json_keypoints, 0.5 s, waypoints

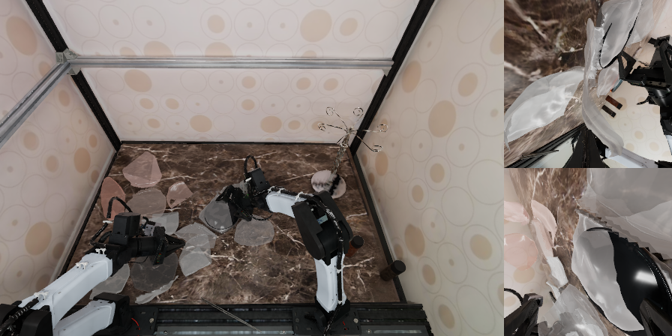R 365 12 63, 16 75 -65, -19 -62 -76, 94. L 210 153 92, 31 -77 -56, 55 -34 77, 3. Camera -114 -64 893, 63 -2 -78, 0 -100 2
{"right": {"points": [346.4, -77.0, 141.2, 376.1, 47.9, 106.8, 354.2, -22.9, 20.0]}, "left": {"points": [172.2, 245.2, 159.1, 216.1, 149.3, 100.8, 203.6, 157.0, 83.2]}}

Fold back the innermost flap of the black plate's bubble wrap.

{"right": {"points": [351.8, -74.6, 135.3, 389.4, 49.7, 106.2, 368.4, -18.4, 15.9]}, "left": {"points": [172.1, 245.2, 159.2, 215.3, 149.8, 99.7, 204.3, 156.5, 84.4]}}
